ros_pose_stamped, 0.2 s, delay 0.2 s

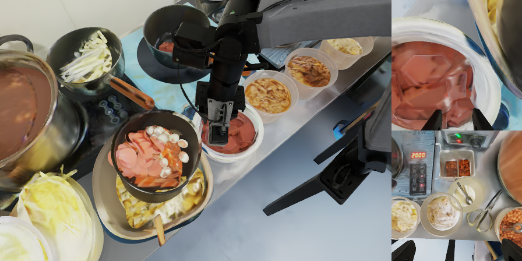R 267 -270 314, 46 2 -89, 2 -100 -1, 92. L 294 454 104, -5 17 -98, 69 72 9, 34. Camera 111 665 591, 34 -29 -89, -64 -76 0
right_pose: {position: {x: 0.2670, y: -0.2696, z: 0.3141}, orientation: {x: -0.972, y: -0.006, z: -0.236, w: 0.008}}
right_gripper: {position: 0.0920}
left_pose: {position: {x: 0.2936, y: 0.4542, z: 0.1043}, orientation: {x: -0.369, y: -0.925, z: -0.069, w: 0.056}}
left_gripper: {position: 0.0340}

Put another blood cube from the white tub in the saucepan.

right_pose: {position: {x: 0.2669, y: -0.2695, z: 0.3141}, orientation: {x: -0.972, y: -0.006, z: -0.236, w: 0.008}}
left_pose: {position: {x: 0.2876, y: 0.4579, z: 0.0917}, orientation: {x: -0.370, y: -0.925, z: -0.070, w: 0.056}}
left_gripper: {position: 0.0346}
